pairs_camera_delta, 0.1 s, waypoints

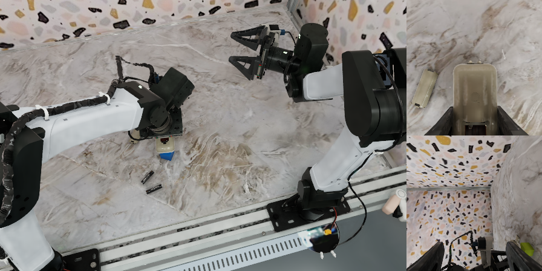R 79 -220 713, -93 -32 21, 1 52 86, 74. L -103 -23 753, -3 10 99, 99 -10 4, 48. Camera 698, 0 -50 -86

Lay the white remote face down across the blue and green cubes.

R: position x=-1 y=+1 z=-1 rotation rx=+0.0 ry=-0.1 rz=+0.0 grip=+1 | L: position x=-3 y=+3 z=-1 rotation rx=-0.5 ry=-0.7 rz=-0.4 grip=-43
